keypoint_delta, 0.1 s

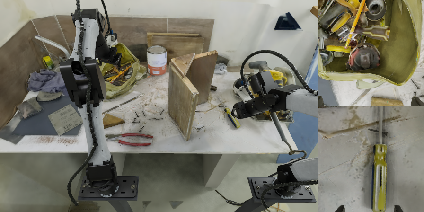R 329 634 495, -18 88 43, 95 4 32, 49. L -224 522 676, 7 97 24, 96 0 -28, 86. Camera 724, -1 77 64, 100 1 0

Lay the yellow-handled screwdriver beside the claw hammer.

R505499497515504506508499499 L500500500496500501505500499
